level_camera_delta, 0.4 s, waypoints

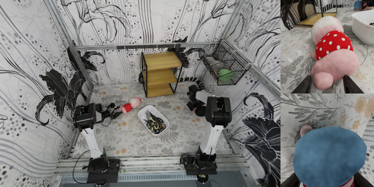R 466 831 548, 47 87 16, 83 -50 25, 82. L -199 831 523, 82 29 50, 50 10 -86, 50. Camera 874, -2 76 65, 100 3 0

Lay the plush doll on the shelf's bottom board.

R501500500500500500481 L500499502501500500482
